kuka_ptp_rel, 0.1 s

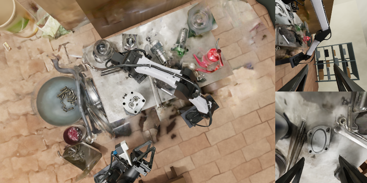R joints 29 137 126 -82 7 110, 404 -104 65, 1 -13 -99, -98 -18 1, 83. L joints -81 26 21 9 -10 -77, 72 48 286, 33 -94 7, -22 -1 97, 61. Camera 216 14 894, 11 -8 -99, -56 -83 0

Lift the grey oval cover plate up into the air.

R: PTP_REL {A1 0.03, A2 0.10, A3 -0.05, A4 -0.02, A5 0.06, A6 0.00}
R: GRIP(82.0)
L: GRIP(61.9)
